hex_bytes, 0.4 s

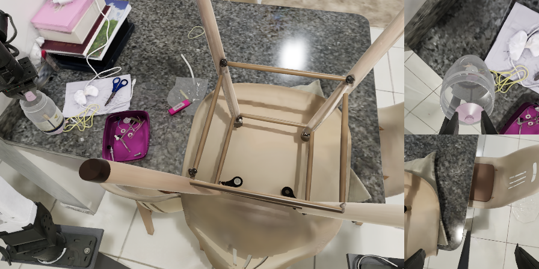R 471 392 320, 3 87 50, 100 1 -9, 92. L -482 548 487, -12 98 15, 83 2 55, 21. Camera 707, -4 84 54, 100 5 0

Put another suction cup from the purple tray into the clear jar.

8008008008008008000007E87F787880580A7FBCCD
